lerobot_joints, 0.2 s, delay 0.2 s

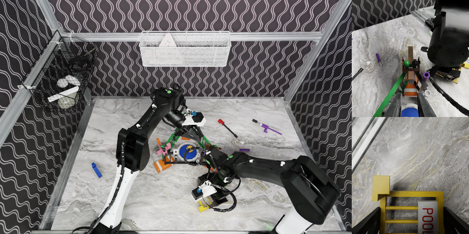R joints 42 96 50 -38 -29 -77, 160 -55 30, -24 42 -87, 87 50 0, 81. L joints -26 143 142 -93 60 96, 352 -32 175, -42 -76 -50, -87 49 -1, 23. Camera -125 56 891, 63 1 -78, 0 -100 -1
{"right_j1.pos": 42.1, "right_j2.pos": 96.5, "right_j3.pos": 50.0, "right_j4.pos": -37.6, "right_j5.pos": -28.7, "right_j6.pos": -76.7, "right_grip.pos": 87, "left_j1.pos": -25.8, "left_j2.pos": 143.3, "left_j3.pos": 142.0, "left_j4.pos": -93.2, "left_j5.pos": 60.2, "left_j6.pos": 95.7, "left_grip.pos": 25}

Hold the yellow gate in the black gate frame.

{"right_j1.pos": 42.4, "right_j2.pos": 95.9, "right_j3.pos": 49.5, "right_j4.pos": -37.9, "right_j5.pos": -27.8, "right_j6.pos": -76.8, "right_grip.pos": 76, "left_j1.pos": -25.8, "left_j2.pos": 143.3, "left_j3.pos": 142.0, "left_j4.pos": -93.2, "left_j5.pos": 60.2, "left_j6.pos": 95.7, "left_grip.pos": 26}
